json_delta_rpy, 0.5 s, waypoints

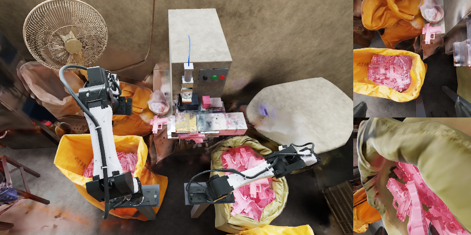R 205 -550 -172, 45 51 -73, -47 -56 -68, 42. L 279 212 275, 49 1 -87, -2 -100 -3, 92. Camera -176 1 888, 55 -3 -84, -5 -100 1

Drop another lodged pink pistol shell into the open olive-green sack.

{"right": {"position": {"x": 5.7, "y": 14.8, "z": 20.0}, "rotation": {"roll": -1.9, "pitch": 0.7, "yaw": 1.9}, "grip": 0.70}, "left": {"position": {"x": 0.0, "y": -0.1, "z": 0.1}}}
